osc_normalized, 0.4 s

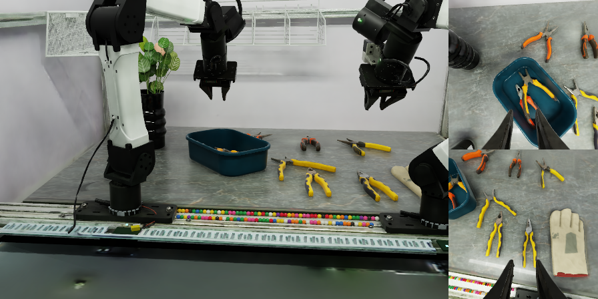R 167 -209 206, 61 10 -79, 16 -99 0, 29. L 340 153 190, 57 1 -82, -2 -100 -3, 31. Camera -854 29 394, 96 8 -28, 9 -100 0

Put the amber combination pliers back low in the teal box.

[0.003, -0.005, 0.008, 0.002, -0.004, -0.009, 0.35, 0.003, -0.001, 0.001, -0.001, -0.013, 0.000, 0.33]
